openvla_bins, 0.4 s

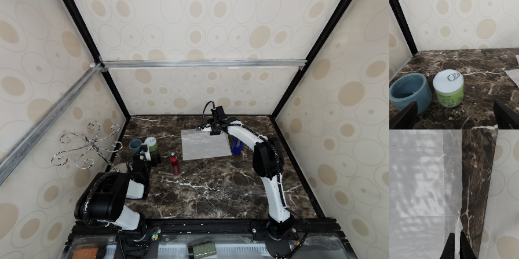R 90 -9 920, -33 8 94, -11 -99 5, 8. L -256 120 798, -8 -63 77, 99 0 10, 95. Camera 796, 1 -64 -77

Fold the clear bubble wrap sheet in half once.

128 128 128 128 128 128 0 128 128 128 128 128 128 255
